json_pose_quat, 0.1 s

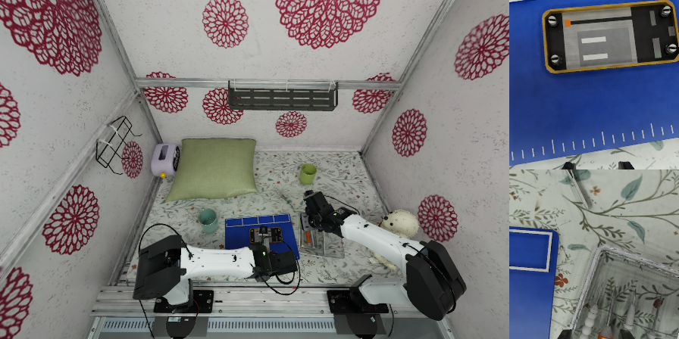R 279 -159 84, 49 11 -87, 18 -98 -2, 28. L 134 33 78, 50 -4 -86, -6 -100 1, 28. Camera -132 71 868, 66 -1 -75, 0 -100 2
{"right": {"position": [0.279, -0.159, 0.084], "rotation": [0.033, -0.963, -0.082, -0.255], "gripper": 0.028}, "left": {"position": [0.134, 0.033, 0.078], "rotation": [0.013, 0.965, -0.030, 0.262], "gripper": 0.028}}

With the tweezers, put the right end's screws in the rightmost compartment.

{"right": {"position": [0.324, -0.136, 0.089], "rotation": [0.050, -0.951, -0.142, -0.270]}, "left": {"rotation": [0.014, 0.965, -0.029, 0.262]}}
